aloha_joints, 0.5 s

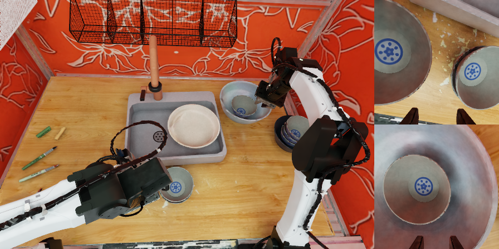R joints -6 125 120 -67 -4 20, 496 -339 134, 30 5 -95, -39 -90 -17, 26. L joints -63 78 62 -60 -12 -83, 160 76 140, 30 -12 -95, 34 -92 22, 38. Camera 0 0 717, 56 -7 -83, -3 -100 7
[-1.098, 1.362, 1.082, -1.045, -0.216, -1.440, 0.41, -0.102, 2.189, 2.088, -1.162, -0.078, 0.348, 0.28]

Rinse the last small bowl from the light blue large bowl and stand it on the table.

[-1.177, 1.462, 1.127, -0.999, -0.264, -1.665, 0.42, -0.138, 2.312, 2.253, -1.230, -0.100, 0.306, 0.28]
